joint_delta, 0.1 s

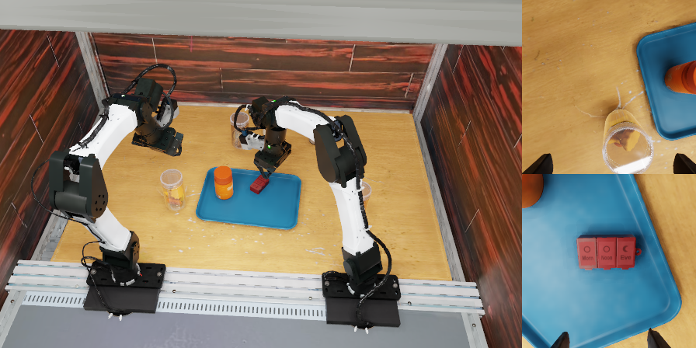R joints 35 117 99 -66 -2 -23, 332 -60 104, 5 7 -100, 85 -52 1, 55. L joints -11 76 71 -60 4 7, 300 237 211, 39 -15 -91, -33 -94 1, 84. Camera -606 -72 1093, 68 3 -73, 5 -100 1

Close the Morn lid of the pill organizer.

done
